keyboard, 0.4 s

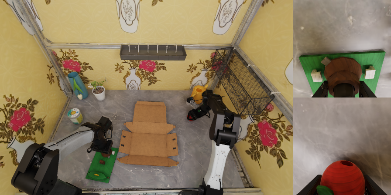R 329 818 543, -31 94 14, 83 19 52, 59. L -226 807 301, 4 100 -1, 97 -4 -23, 42. Camera 845, 1 75 66, 100 -1 0

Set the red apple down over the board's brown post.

R> r1 w2 x19 L> a1 f2 s2 z13
